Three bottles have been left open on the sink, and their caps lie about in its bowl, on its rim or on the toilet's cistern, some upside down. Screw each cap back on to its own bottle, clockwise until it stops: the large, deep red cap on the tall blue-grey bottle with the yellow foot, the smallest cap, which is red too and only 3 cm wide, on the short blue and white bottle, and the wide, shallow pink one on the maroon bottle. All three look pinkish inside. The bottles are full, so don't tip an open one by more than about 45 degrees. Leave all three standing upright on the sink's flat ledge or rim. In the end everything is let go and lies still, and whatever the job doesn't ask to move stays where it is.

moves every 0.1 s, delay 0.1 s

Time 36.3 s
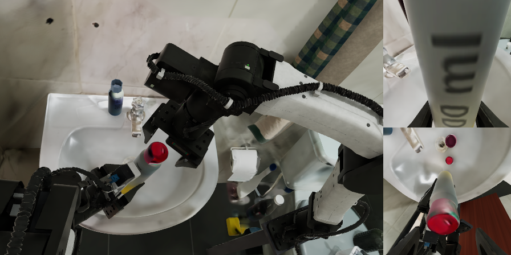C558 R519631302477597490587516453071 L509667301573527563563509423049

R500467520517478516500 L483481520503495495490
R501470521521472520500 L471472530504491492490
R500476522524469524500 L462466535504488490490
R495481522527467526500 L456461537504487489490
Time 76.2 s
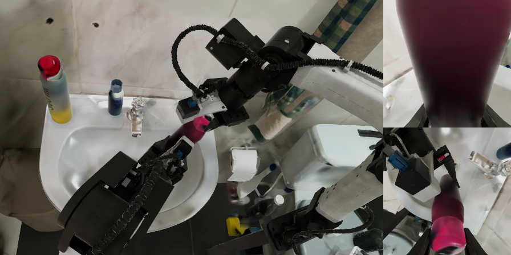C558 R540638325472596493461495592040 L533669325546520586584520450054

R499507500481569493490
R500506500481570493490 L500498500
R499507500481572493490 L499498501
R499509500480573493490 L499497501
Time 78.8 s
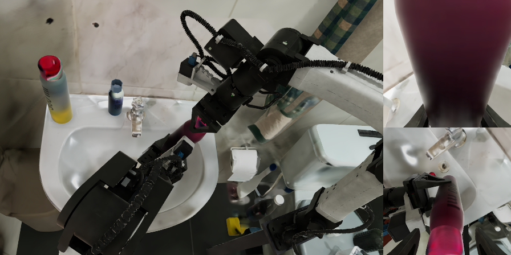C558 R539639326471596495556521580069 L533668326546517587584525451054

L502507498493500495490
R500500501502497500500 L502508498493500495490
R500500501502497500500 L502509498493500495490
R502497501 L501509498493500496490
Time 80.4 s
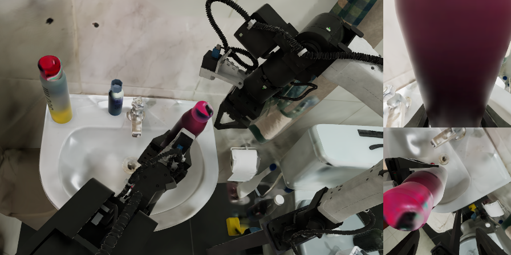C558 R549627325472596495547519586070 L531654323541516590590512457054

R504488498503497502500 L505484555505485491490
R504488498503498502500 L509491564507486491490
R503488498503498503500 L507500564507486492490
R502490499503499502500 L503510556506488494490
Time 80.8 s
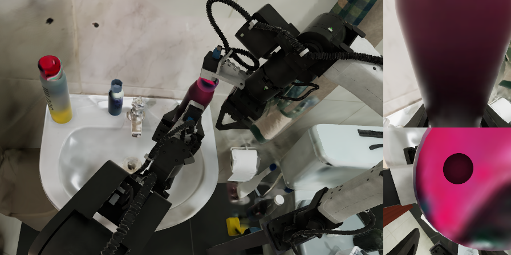C558 R549627324472596495545518587070 L536648340532508594594504467054

R501494500 L501513547506489494490
R499498501 L495515533505491496490
R498499502 L491515524505492497490
R498499502 L489512513504494498490
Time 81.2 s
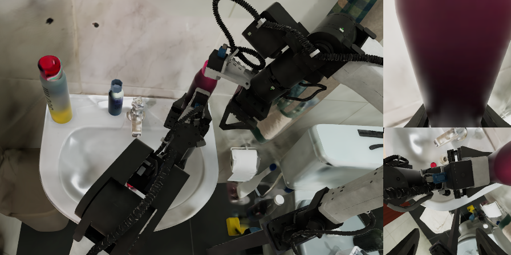C558 R550624324470595496544518588070 L541655353528505596596501472054

R499500502 L490510508504495499490
R499502501 L491507505503496499490
R500502501 L492504504503497499490
R500502501 L492503504503497500490
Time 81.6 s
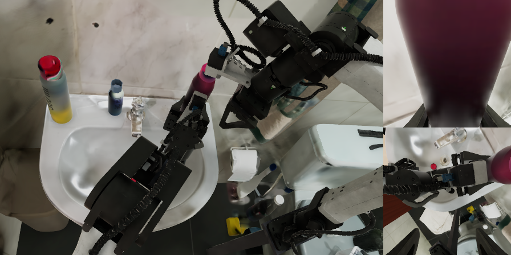C558 R550624324470595496544518588070 L542659354527504596596500473054

R500502501 L492503504502497500490
R499502501 L492503504502497501490
R499502501 L492503504502497501490
R499502501 L492503504502497501490
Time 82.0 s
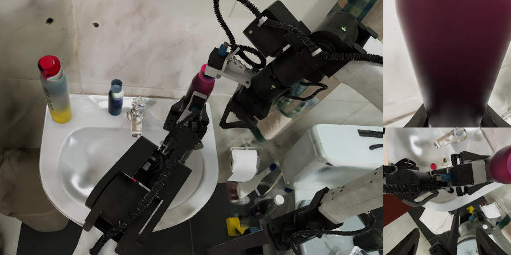C558 R550624324470595497544517588070 L542659354527503596596500473054

R499502501 L492503504502497501490
R499502501 L492503504501497501490
L493503504500497501490
R499502500 L494503503500497502490
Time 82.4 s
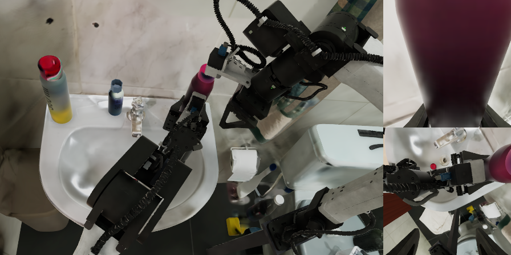C558 R550624324470595497544517588070 L541659354527501596596499474054

L495503502
L497504500
L499503500
L499504500
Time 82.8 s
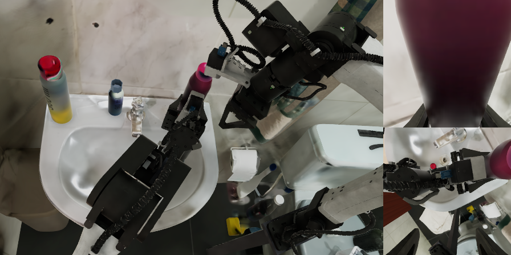C558 R550624324470595496544517588070 L540659355524501597597500476054

L500503500
L500504500
L500503500
L500503500
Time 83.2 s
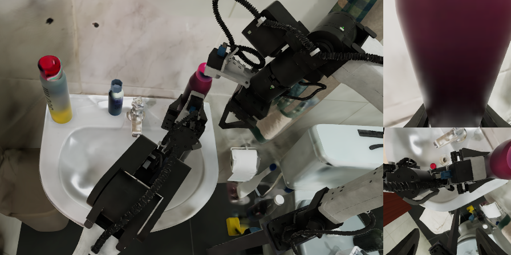C558 R550624324470595496545517588070 L540659355524501597597500476054

L500503499
L500503499
L500503499
L500503499
L500503499
L500503500
L500503500
L500503500
R501500500500500500491 L500503499499500500533
R500500500500500500491 L500503500499500500533
R500500500500500500495 L500503500499500500527
L501503499
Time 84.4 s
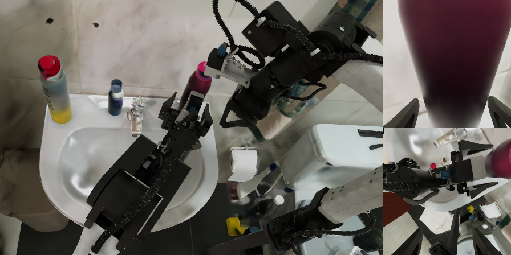C558 R550624324470595496545517588062 L540659355524501597597500476086

L501503499
L501503499
L501498495
L501493491500501499500
L500490483
L499488474501503499500
R499502501500500498500 L493480464502504499500
R497503502501500496500 L490469458503506498500
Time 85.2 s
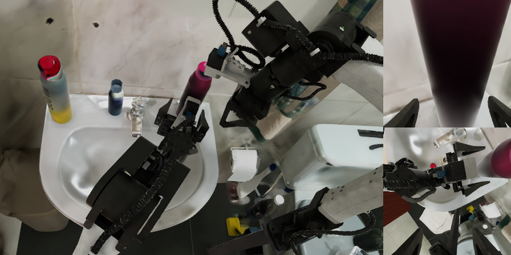C558 R550624324470595496545517588062 L537664351523505597597502477086

R496503495498501493500 L484465452500511499465
R495501485496501490500 L480468448497515500465
R488508469493500485500 L466473446494518500482
R482517458491500480500 L453480448492518499500
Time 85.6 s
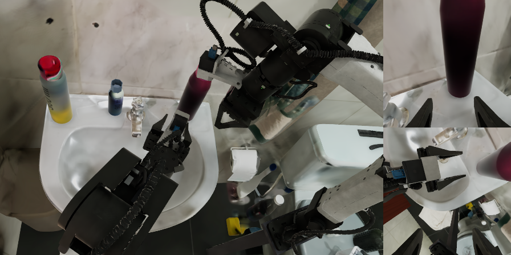C558 R547626323477597495545516588062 L528659336528510595596502471052

R471537455491499479500 L445492449490515498500
R464551458493499480500 L446502450488514497500
R468565463494501482500 L449505453490513494500
R470572467495502484500 L450503457493512492500
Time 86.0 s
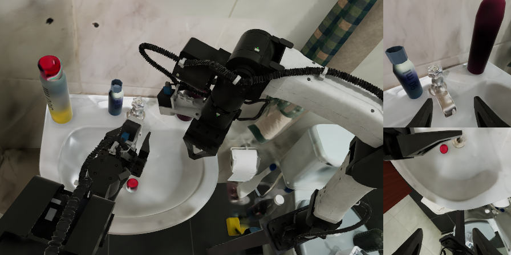C558 R536639308498599484542515590062 L504655323532517593595498468051

R468575475496504490500 L451504466496512489500
R466579479496505494500 L452504473498512488500
R465581490498507499500 L459499481502512489500
R463581498499509503500 L466498484504512491500
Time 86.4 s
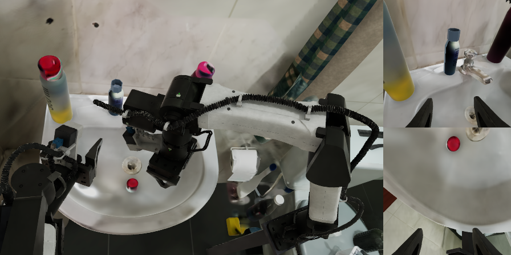C558 R526663301511598481543512589062 L478657317529519594595489472051

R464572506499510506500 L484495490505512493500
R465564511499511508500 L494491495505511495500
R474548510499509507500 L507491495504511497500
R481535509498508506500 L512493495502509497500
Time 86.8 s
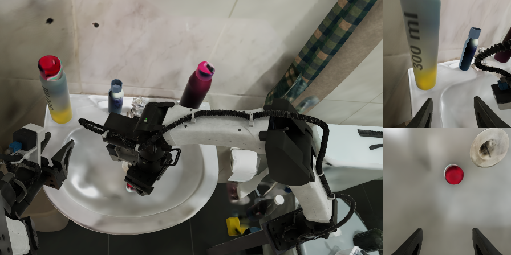C558 R517686302508598482549512586062 L466658315532515594594484470051

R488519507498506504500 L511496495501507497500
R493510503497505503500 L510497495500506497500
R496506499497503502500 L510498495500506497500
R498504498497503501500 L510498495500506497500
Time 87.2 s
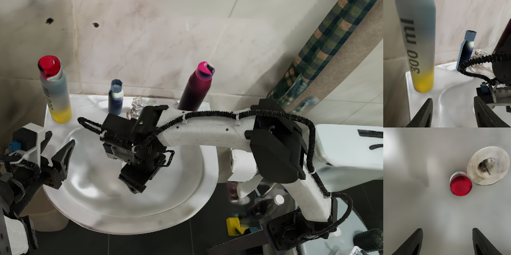C558 R514692305503598482552513585062 L467657315535513593593485467051

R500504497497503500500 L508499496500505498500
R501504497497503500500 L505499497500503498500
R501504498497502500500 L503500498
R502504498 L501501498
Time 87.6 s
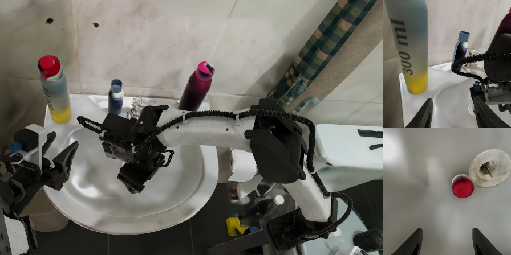C558 R513692305502598481553515584062 L469656314539512591591483463051

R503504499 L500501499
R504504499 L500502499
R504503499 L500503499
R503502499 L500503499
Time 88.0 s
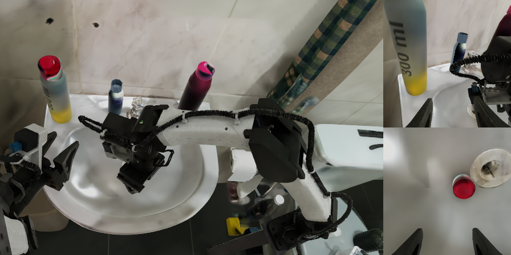C558 R513692304501598480554516583062 L469656314540511591591483462051

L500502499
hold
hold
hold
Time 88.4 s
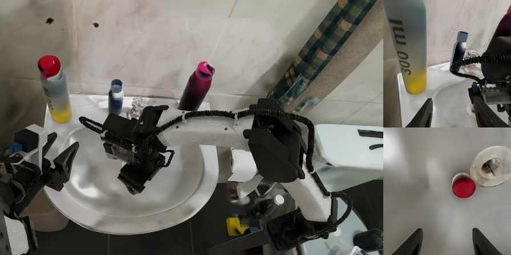C558 R513693304502598480554516583062 L469656314540512591591482463051

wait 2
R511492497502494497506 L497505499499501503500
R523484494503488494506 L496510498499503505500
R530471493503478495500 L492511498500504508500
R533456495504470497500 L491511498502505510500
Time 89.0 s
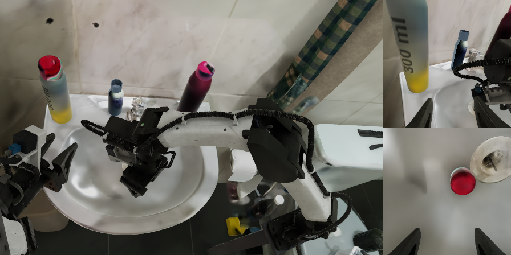C558 R517694303506597479552515584067 L468657313539513591592484463051

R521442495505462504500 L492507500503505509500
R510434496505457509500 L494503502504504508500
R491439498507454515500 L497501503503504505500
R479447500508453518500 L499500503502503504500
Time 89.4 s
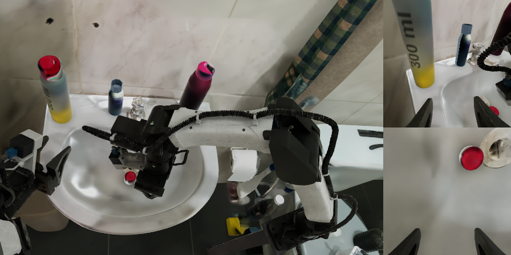C558 R522684302509598483523515596067 L465659312539514591592491462051

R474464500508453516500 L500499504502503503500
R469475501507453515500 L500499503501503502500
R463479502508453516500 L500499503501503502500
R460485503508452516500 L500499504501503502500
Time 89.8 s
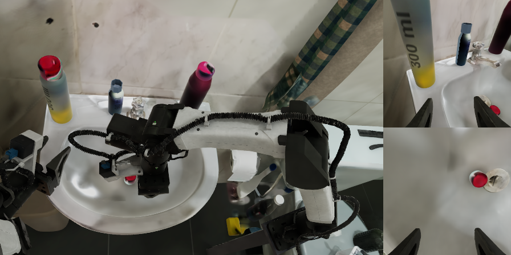C558 R516678300502599488481512597067 L465659312539514591592493461051

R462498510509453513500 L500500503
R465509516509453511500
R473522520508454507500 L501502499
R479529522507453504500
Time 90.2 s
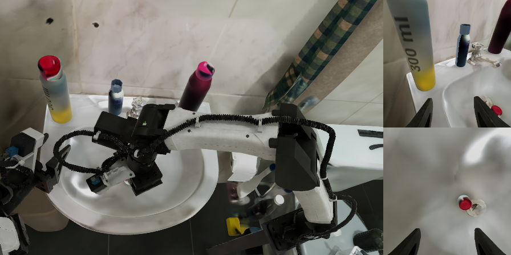C558 R508680302496600491442505581067 L465659313541513590591495459051

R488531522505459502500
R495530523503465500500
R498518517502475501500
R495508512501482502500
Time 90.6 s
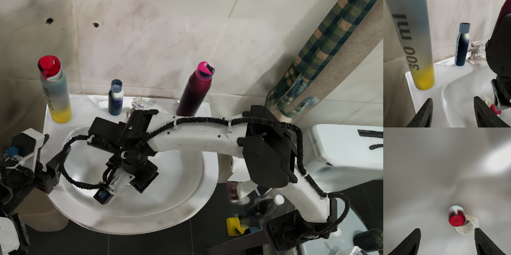C558 R508694306502600491417507556067 L465660313541514590591494459051

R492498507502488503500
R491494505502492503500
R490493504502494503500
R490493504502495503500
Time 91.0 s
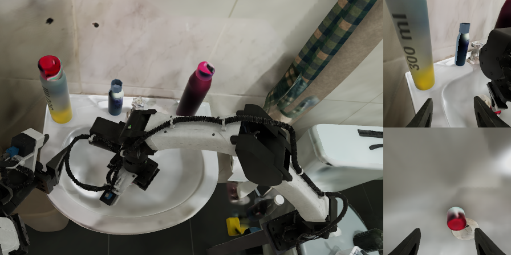C558 R508696307503599490412507548067 L465660313541514590591494459051

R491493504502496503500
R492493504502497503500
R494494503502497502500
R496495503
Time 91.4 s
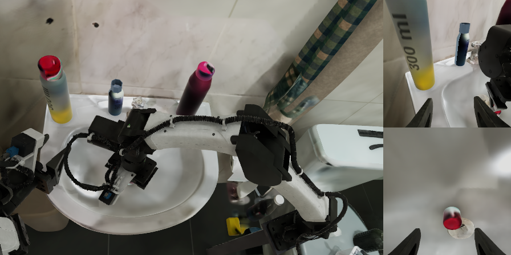C558 R507695308501600491411505546067 L465660313541514590591494459051

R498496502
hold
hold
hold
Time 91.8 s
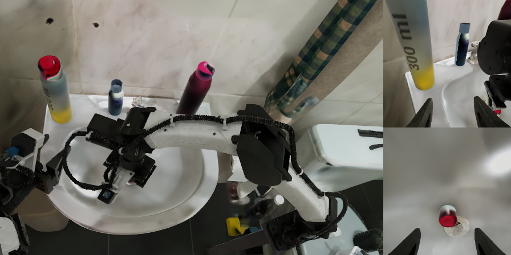C558 R505694308500600492410503544067 L465660313541514590591494459051

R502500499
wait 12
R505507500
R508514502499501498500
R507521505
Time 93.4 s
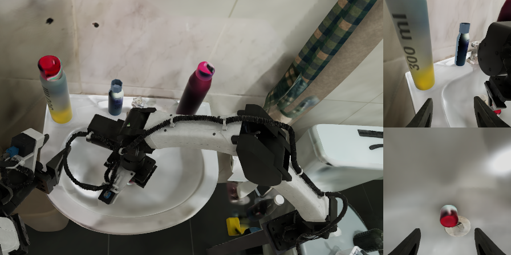C558 R507695308502600492410505544067 L465660313541514590591494459051

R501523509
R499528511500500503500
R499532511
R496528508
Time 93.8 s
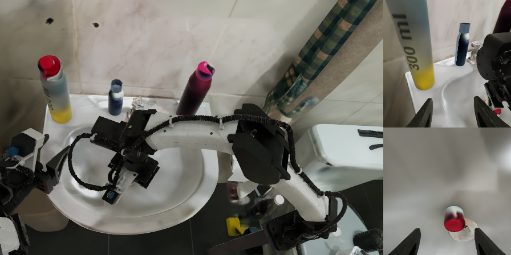C558 R509700310503600491411506545067 L465660313541514590591494459051

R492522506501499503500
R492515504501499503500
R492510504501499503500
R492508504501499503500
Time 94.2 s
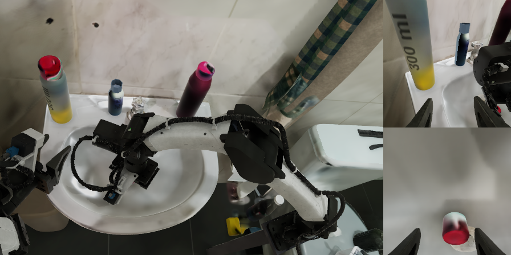C558 R509704310503600491411507545067 L465660313541514590591494459051

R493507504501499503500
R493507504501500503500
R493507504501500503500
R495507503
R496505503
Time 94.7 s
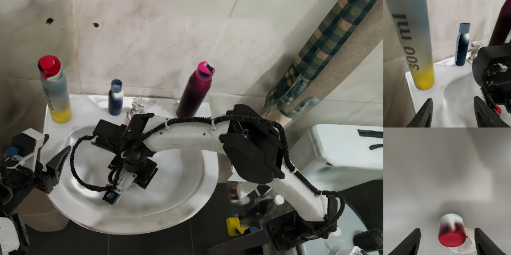C558 R508705311502600492411505545067 L465660313541514590591494459051

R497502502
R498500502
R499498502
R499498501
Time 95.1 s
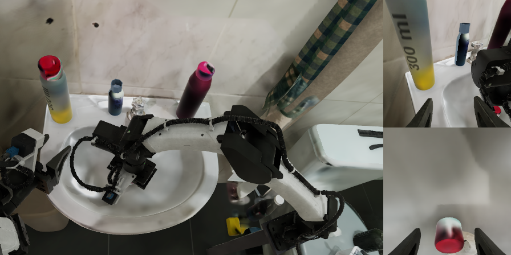C558 R508707311501600492411504545067 L465660313541514590591494459051

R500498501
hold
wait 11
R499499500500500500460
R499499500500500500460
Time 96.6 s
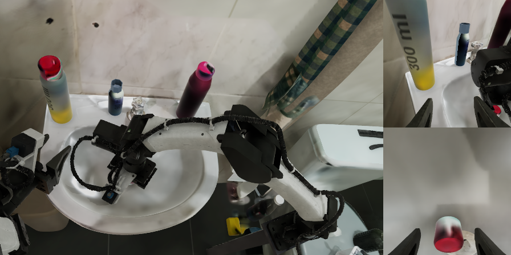C558 R508707311501600492411504545057 L465659313541514590591494459051

R500499500500500500460
R500499500500500500469
R500499500500500500470
R500499500500500500470
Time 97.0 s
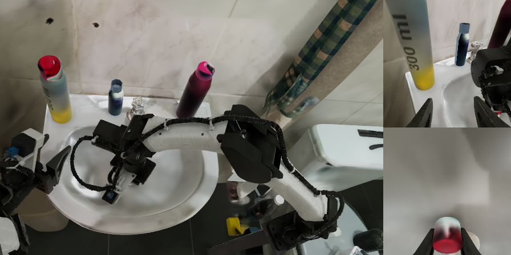C558 R508707311501600492411504545031 L465659313541514590591494459051

hold
R496488499500499501490
R492477497500498502490
R492470495
R493464492
R504456488500498499490 L500501502500499500500
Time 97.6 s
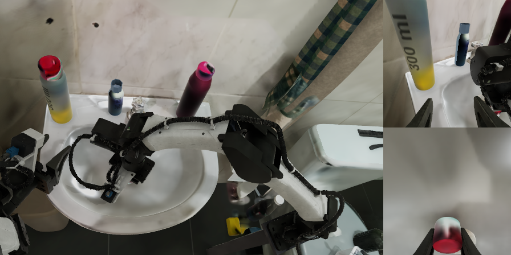C558 R507705312500600492411504545031 L465659313541514590591494459051

R512448484500498497490 L500501504500498501500
R522434486500498497490 L507502511501499501500
R534428487500499496490 L513503517501500501500
R548425491500499496490 L528508532501503501500
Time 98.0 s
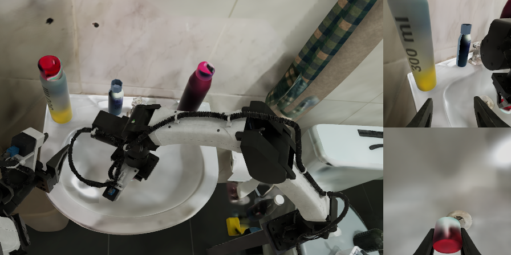C558 R509691310500600493410503544030 L466659314540513591591496460051

R556425495500500497490 L537514545501504501500
R557426499499501500490 L540517552502505500500
R556426505499504502490 L538516551503504499500
R550426511499506506490 L525514538502502499500
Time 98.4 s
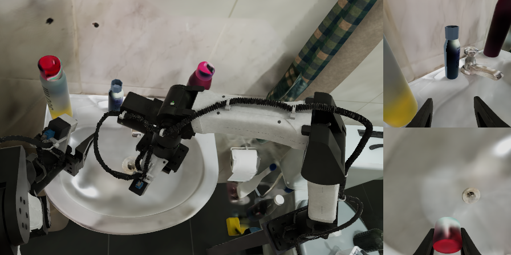C558 R522667309498600494410501544030 L479661326548511587587499452051

R546426512499507509490 L517513527501500498500
R543425513499509512490 L508510515
R541423512499510513490 L504510509
R538430509497511513490 L503508506
